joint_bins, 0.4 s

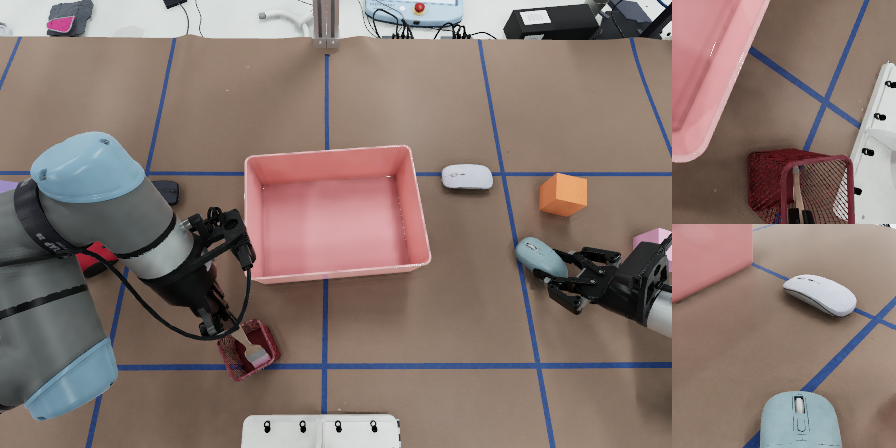R joints 21 -100 83 8 77 34, 385 -444 21, 55 48 -68, 66 -75 1, 56. L joints -30 -115 -107 -98 -137 -10, 268 139 129, -40 -24 -89, -79 -41 46, 6. Camera 228 -18 684, 34 -1 -94, -1 -100 1

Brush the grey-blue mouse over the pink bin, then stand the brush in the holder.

128 127 129 127 128 128 63 128 128 128 128 128 128 10
